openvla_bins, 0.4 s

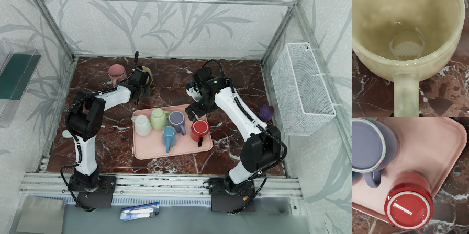R 107 -18 923, -12 34 93, 83 -48 28, 96. L -178 -144 1116, 2 -19 98, 100 1 -2, 17. Camera 989, 2 -46 -89

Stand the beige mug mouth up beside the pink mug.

129 136 136 121 133 131 255 127 136 132 121 126 129 0
